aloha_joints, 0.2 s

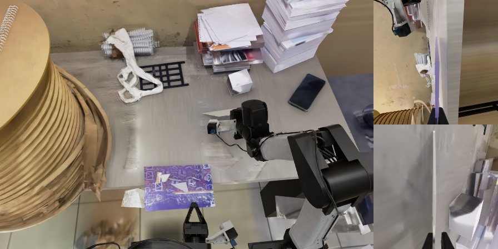R joints 10 107 42 29 2 -87, 447 -152 39, 80 11 -59, 59 6 81, 11. L joints -95 114 30 -12 -81 -4, 148 16 31, 99 -7 -15, -14 7 -99, 3. Camera -8 40 803, 49 -3 -87, -9 -100 -1
[-1.659, 1.990, 0.515, -0.216, -1.418, -0.065, 0.03, 0.183, 1.870, 0.739, 0.504, 0.034, -1.525, 0.11]

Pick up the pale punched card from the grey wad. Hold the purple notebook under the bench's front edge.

[-1.519, 1.989, 0.334, 0.483, -1.365, 0.572, 0.00, 0.188, 1.902, 0.710, 0.569, 0.028, -1.521, 0.21]
